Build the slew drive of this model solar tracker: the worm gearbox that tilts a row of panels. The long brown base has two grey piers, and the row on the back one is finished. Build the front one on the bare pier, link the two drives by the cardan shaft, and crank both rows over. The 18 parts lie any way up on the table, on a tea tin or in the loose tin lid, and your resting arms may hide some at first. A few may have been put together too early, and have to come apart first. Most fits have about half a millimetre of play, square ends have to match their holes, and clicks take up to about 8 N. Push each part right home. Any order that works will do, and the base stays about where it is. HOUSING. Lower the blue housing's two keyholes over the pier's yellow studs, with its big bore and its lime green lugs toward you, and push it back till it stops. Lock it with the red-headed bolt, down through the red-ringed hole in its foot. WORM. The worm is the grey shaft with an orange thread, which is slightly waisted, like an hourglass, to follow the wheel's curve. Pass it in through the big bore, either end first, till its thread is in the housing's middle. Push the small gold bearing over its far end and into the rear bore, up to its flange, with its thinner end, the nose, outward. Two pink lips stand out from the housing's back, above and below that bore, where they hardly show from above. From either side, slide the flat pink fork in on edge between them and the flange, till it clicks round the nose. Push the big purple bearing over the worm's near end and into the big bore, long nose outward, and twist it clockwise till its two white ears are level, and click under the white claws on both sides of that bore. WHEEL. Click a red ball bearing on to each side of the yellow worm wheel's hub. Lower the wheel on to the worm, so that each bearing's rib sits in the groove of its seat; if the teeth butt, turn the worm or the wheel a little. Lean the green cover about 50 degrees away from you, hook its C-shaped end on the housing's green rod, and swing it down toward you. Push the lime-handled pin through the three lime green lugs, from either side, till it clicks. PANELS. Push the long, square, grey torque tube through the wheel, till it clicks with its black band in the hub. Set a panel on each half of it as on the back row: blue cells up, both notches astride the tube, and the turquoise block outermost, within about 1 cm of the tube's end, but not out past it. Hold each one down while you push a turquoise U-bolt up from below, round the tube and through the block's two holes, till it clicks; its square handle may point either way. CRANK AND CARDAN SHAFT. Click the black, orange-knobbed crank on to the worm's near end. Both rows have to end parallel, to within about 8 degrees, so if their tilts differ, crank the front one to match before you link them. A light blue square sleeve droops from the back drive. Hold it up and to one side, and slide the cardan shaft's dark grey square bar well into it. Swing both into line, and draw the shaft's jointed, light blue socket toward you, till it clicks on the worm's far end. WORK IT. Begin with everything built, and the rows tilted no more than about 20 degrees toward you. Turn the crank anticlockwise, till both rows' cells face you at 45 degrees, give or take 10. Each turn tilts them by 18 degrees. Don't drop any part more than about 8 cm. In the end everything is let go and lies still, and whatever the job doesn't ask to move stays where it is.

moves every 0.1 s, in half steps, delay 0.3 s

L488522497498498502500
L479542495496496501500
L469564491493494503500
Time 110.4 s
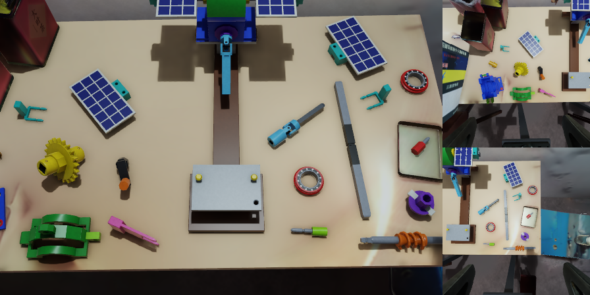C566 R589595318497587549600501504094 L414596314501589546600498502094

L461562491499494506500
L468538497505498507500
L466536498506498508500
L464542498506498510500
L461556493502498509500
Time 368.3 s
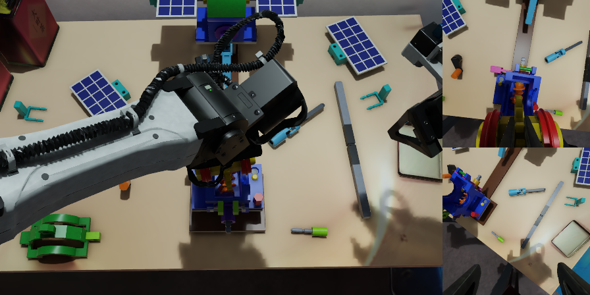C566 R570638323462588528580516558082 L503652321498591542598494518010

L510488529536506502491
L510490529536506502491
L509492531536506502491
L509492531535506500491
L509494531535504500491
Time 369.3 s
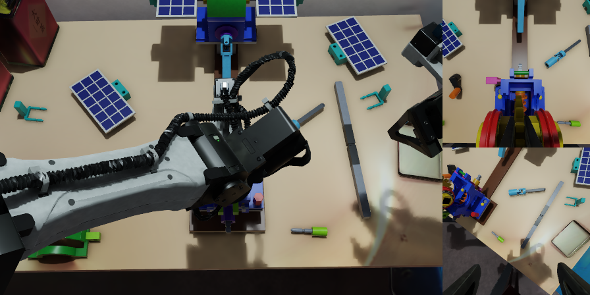C566 R570638323462588528580516558082 L504659321498582557600500503010

L502504527523496499491
L499508524522496501491
L499512522520496501491
L497518522518496500491
L497518522518496500491
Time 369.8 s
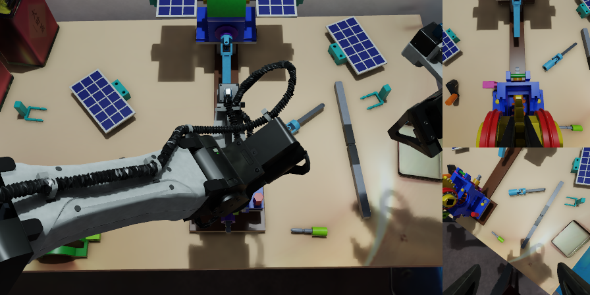C566 R570638323462588528580516558082 L505660321500579562600500501010

L497516522518496502491
L497512522516494502491
L497510522516494502491
L497508522516494502491
L498508520516494502491
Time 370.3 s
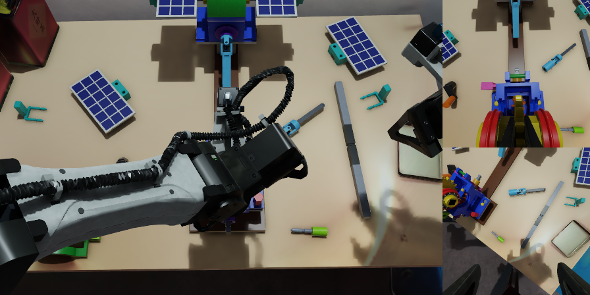C566 R570638323462588528580516558082 L505661321501577563600499500010

L498506518514496501491
L499500514510496500491
L503494513509498498491
L504492509505498497491
L503496505
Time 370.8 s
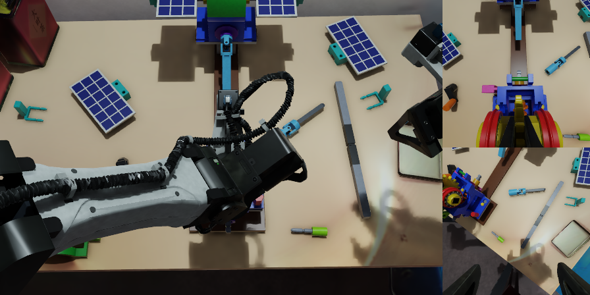C566 R570638322462588528580516558082 L505663323498575566600501501010

hold
hold
hold
L500502500494500501491
L500504502490500500491
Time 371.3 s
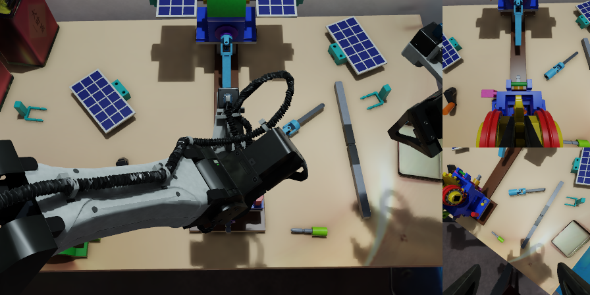C566 R570638322462588528580516558082 L505663324498573569600500502010

L500504502484500500491
L504502501480502499491
L505498503478500497491
L502500502476500497491
L500504498476500499491
L499506496473502500491
L499506496473502500491
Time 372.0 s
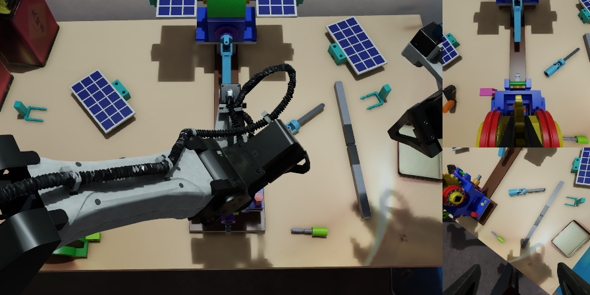C566 R570638322462588528580516558082 L506663325498577564600501502010

L499504496473502500491
L499508496473502500491
L497514493473502500491
L497518493473502500491
L498520491473502500491
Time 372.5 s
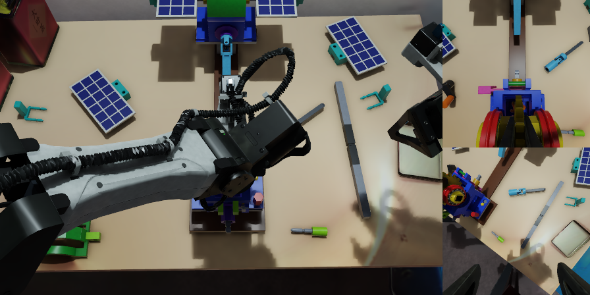C566 R570638322462588528580516558082 L506664326498583556600501502010

L500516492476502499491
L500508492482502498491
L500500492486502497491
L501496494490502498491
L499496494490502498491
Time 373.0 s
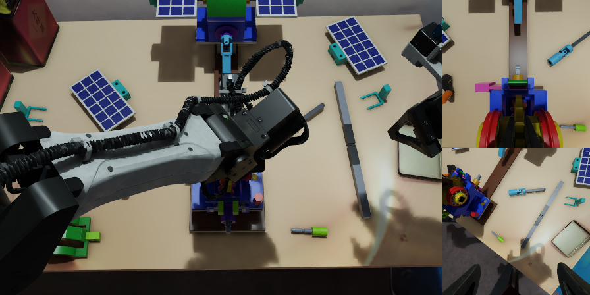C566 R570638322462588528580516558082 L506668326498588547600502502010

L499496494490502498491
L501496496492500498491
L500496498
hold
hold
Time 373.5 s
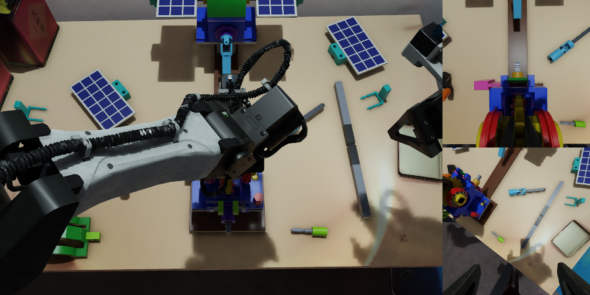C566 R570638322462588528580516558082 L506668325498590544600501501010

hold
hold
hold
hold
L500504502
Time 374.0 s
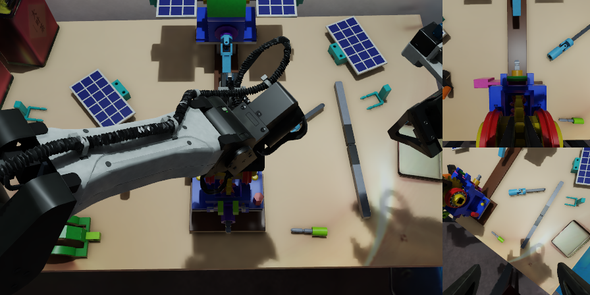C566 R570638322462588528580516558082 L506667325499591542600501501010

L500508502
L500512502
L500514502
L500516502
L500514502
L502512502
L502512502
L502512502
L500512502
L498510500
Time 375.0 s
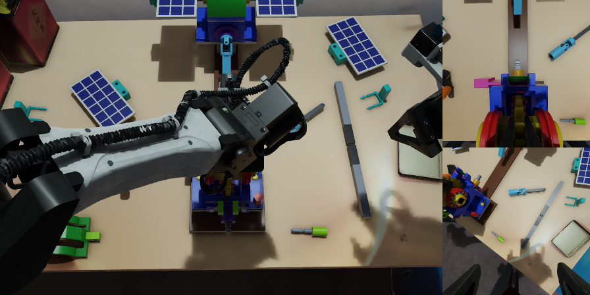C566 R570638322462588528580516558082 L506668325498591542600501501010

L498510500
L498508498
L500506498
L500504498
hold
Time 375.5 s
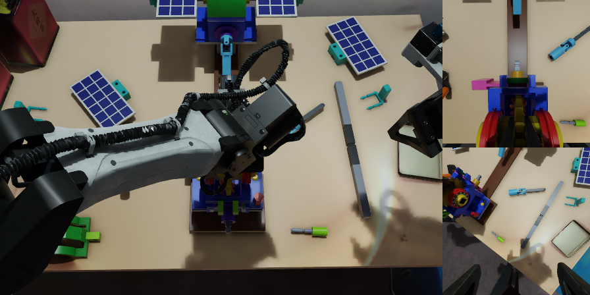C566 R570638322462588528580516558082 L506670325499590543600501502010

L500504498
L500504498
L500506500
L500506500
L500506500
L500504500
hold
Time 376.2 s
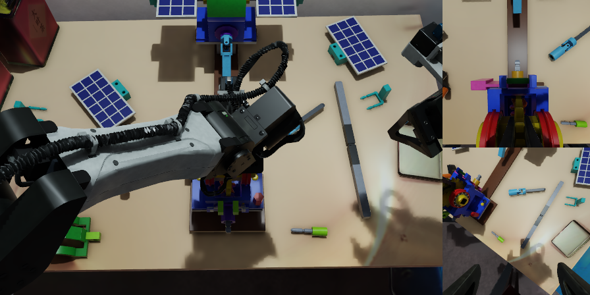C566 R570638322462588528580516558082 L506671325499590543600501502010

hold
hold
hold
R500500500500500500460 L500500498500500500520
R500500500500500500460 L500500498500500500520
R500500500500500500478 L500500498500500500515
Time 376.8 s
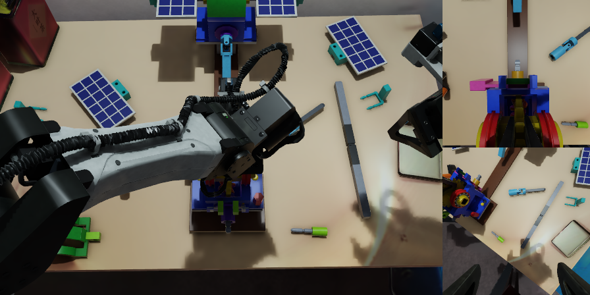C566 R570638322462588528580516558082 L506671325499590543600501502010

L499502496
L499496494
L498492491
L498486489
L497482487
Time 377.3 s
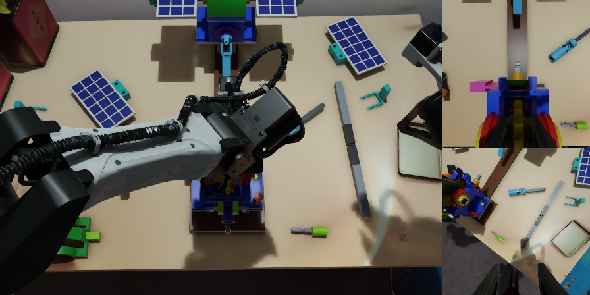C566 R570638322462588528580516558041 L506671326499590543600500502028

L497476485
L498472483
L496466481
L497460479
L497454477
L499450477
L499446479
L496446481
L494444482
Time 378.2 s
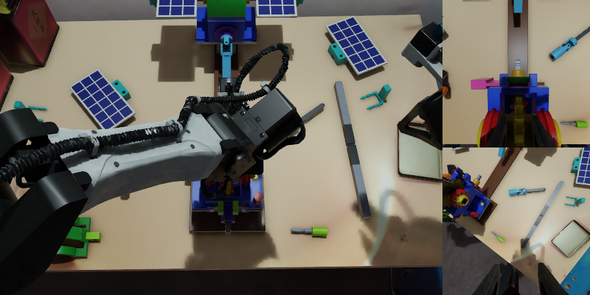C566 R570638322462588528580516558041 L506670325498590543600501502028

L493442484498502500500
L493436486
L491432488
L488422489496504499500
L485414493494506499500
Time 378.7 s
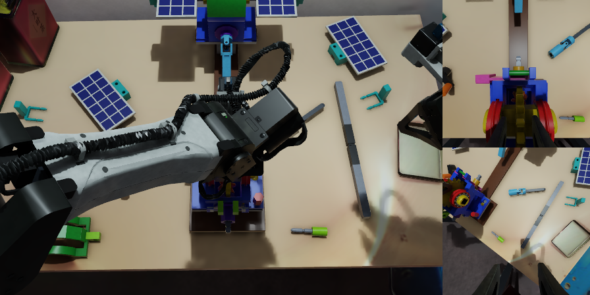C566 R570638322462588528580516558041 L505667323498591542600501502028

L477400495492508498500
L464392494490512500500
L448388494488514499500
L438388492485516501500
L443404487485516501500
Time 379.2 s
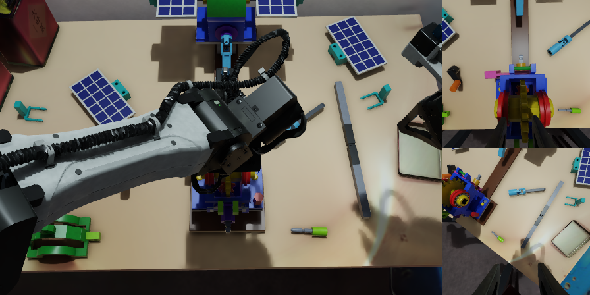C566 R570638322462588528580516558041 L503659322498591540600502500028

L434418483485520501500
L425432479484524498500
L413438478482526498500
L403460474480528498500
L402482470480532498500
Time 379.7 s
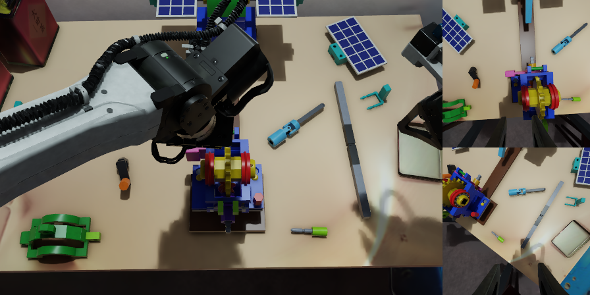C566 R570638322462588528580516558041 L493645324501593536600501494028

L411498466480532496500
L440496468485530495500
L457488474490528490500
L468486478494526488500
L468486480496522489500
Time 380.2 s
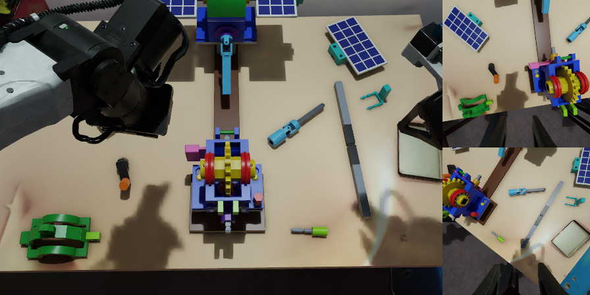C566 R570638322462588528580516558040 L474641324505596527599500484028

L473484486499520487500
L482482488501518488500
L486482489501516488500
L490480490503514488500
L490480491503514488500
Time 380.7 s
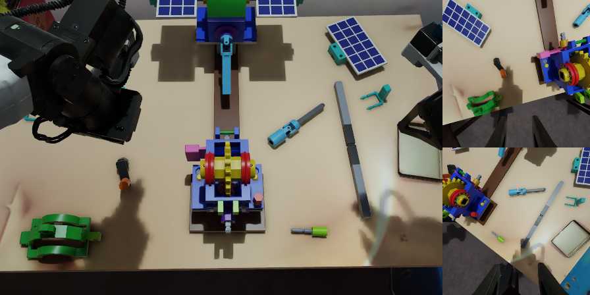C566 R570638322462588528580516558040 L465643322509597522597496475028

L490480491503512488500
L492480492503512488500
L498480491502510490500
L502480490502508490500
L507480489502508490500
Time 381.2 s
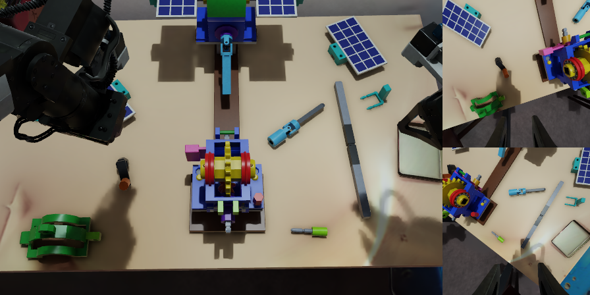C566 R570638322462588528580516558040 L461644322512597521595494471028

L507480489502506492500
L505478489502506492500
L504478491502504492500
L504480491502504492500
L502490492
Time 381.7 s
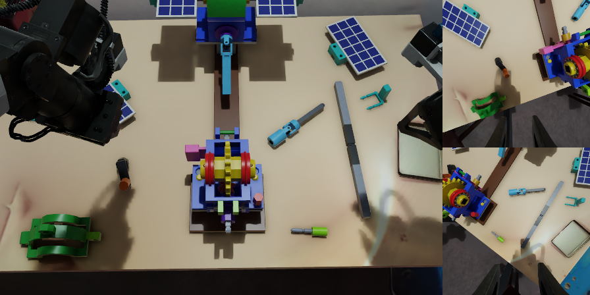C566 R570638322462588528580516558040 L461644322514597520595493468028

L500498492
L499504494
L497504493
L497504493
L497504495
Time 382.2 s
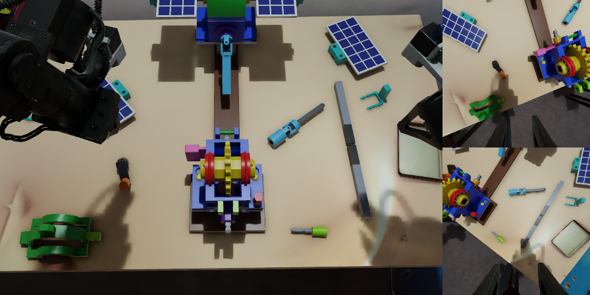C566 R570638322462588528580516558040 L462640322519596522594490466028

L497504497
hold
L469504499501506496500
L440506501504514493500
L420504502507520487500
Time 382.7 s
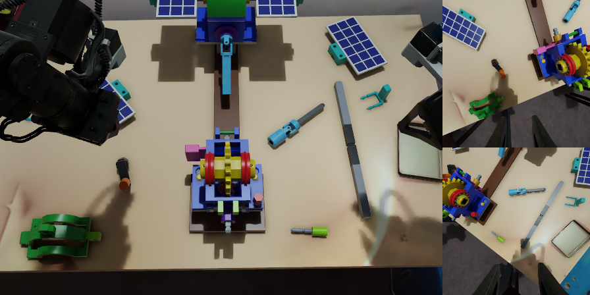C566 R570638322462588528580516558040 L461641321518596521594489466028

L450496505510520490500
L459486507517526487500
L457484509520530486500
L442482510522528484500
R476498499502496500500 L434474512528528486500
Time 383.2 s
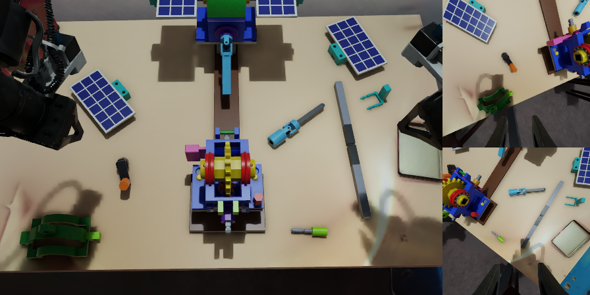C566 R570638322462588528580516558040 L448643320522596519592486464028

R449496499506490499500 L439470509530532484500
R453496498506492499500 L464474506525528489500
R442492501513490499500 L491482504516522491500
R437484508518490500500 L516490502510518494500
R436480510520490501500 L518492502505512495500
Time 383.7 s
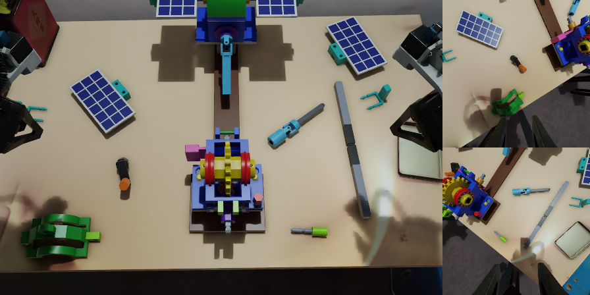C566 R565639321460588525577517561040 L432640320532591527587484454028

R428482510522488501500 L514494501503508497500
R427486512524490503500 L512494501503506497500
R418488510524488503500 L510494500503504497500
R441484515521494505500 L508496502
R441484517523494505500 L506496501
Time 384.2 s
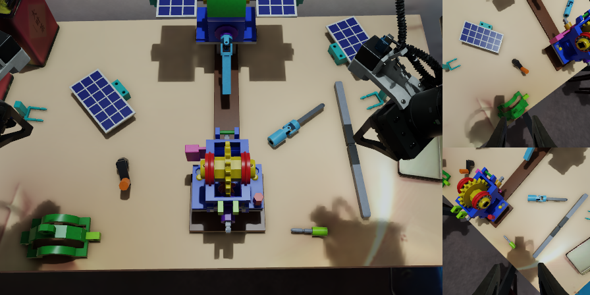C566 R552640319457587524570516569040 L431639320535589529583484447028

R433488516525494508500
R418492510525490508500
R433486514523492509500
R436488520524494510500
R430496519524494512500
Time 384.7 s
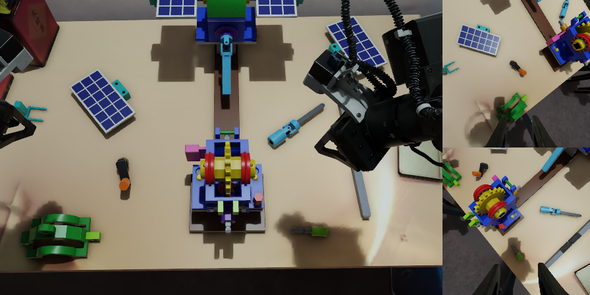C566 R538643316454585523562513577040 L433638320537588529582484445028

R413508511522490511500
R431504513518492510500
R431504517518494510500
R425504516520494513500
R409508510521490515500
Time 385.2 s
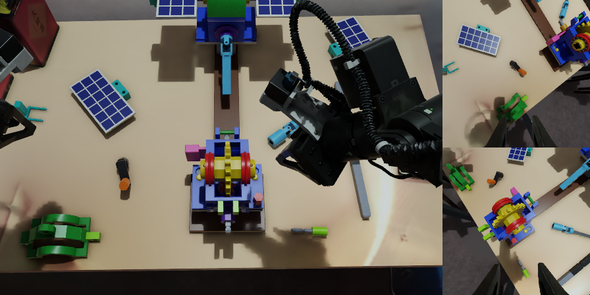C566 R524645313448582524554510584040 L433638320537588529582484445028

R428504510517492514500
R429500515519494515500
R419496514519492517500
R405502505518488519500
R424500507517492516500
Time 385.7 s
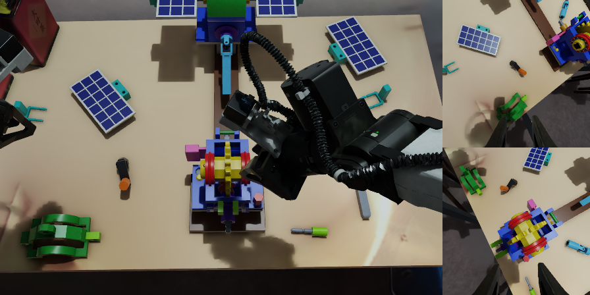C566 R511649311443579522546508588040 L433638320537588529582484445028

R423494513518492519500
R415494512518490520500
R400502506518486520500
R418492510516490520500
R413480515519492523500
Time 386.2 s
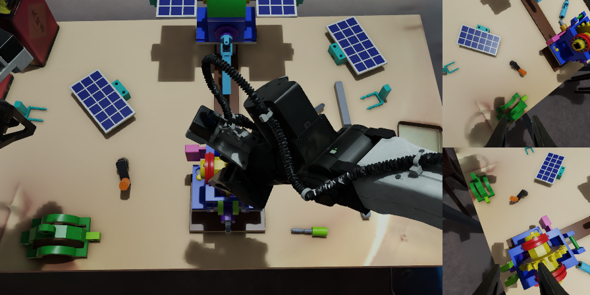C566 R499654308437575520538507592040 L433638320537588529582484445028

R401472521520490527500
R384480515520486529500
R406478516517490524500
R407478512517490526500
R400478508516488528500
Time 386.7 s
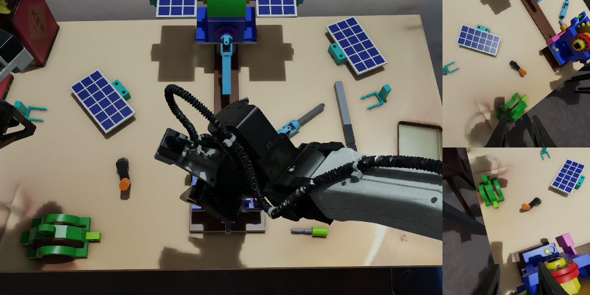C566 R487661305433573516529506596040 L433638320537588529582484445028

R385488503516484530500
R405484503513488525500
R407484502512488527500
R403484501512486529500
R390494496511482531500
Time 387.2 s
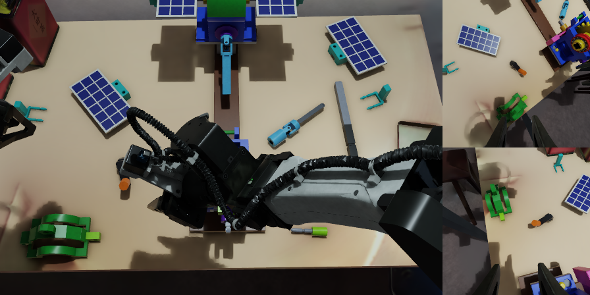C566 R473667303429569512520504598040 L433638320537588529582484445028

R409490494508484528500
R411492494508484528500
R407496495508484528500
R395506493509480531500
R416498489508484527500
